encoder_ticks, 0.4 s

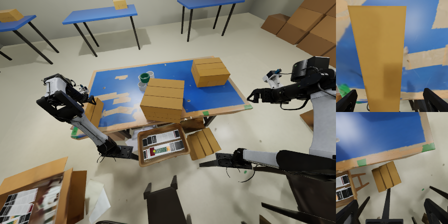R joints -12 77 98 -84 -6 -11, 274 -440 309, 47 1 -88, 1 -100 -1, 95. L joints 44 123 117 -82 1 30, 308 689 132, 4 0 -100, 24 -97 1, 95. Camera -84 3 717, 52 7 -85, 8 -100 -3
1913,2920,3166,1087,1979,1921,95,2547,3449,3377,1115,2065,2384,95

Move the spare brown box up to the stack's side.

1913,2920,3166,1087,1979,1921,95,2560,3486,3412,1086,2052,2394,95
